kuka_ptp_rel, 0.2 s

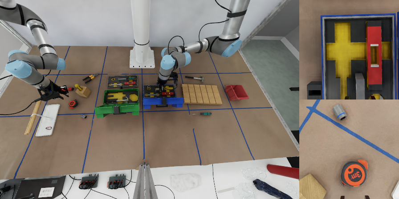R joints 63 -89 100 -76 127 5, 491 -584 107, 0 0 -100, 51 -86 0, 34. L joints -34 -126 -99 -86 -114 -155, 430 147 93, 0 0 -100, 100 -2 0, 34. Camera 856 -3 807, -42 7 -91, 6 100 5

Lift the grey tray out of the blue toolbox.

R: GRIP(33.7)
L: PTP_REL {A1 0.07, A2 0.06, A3 -0.09, A4 -0.05, A5 0.06, A6 0.14}
L: GRIP(34.1)
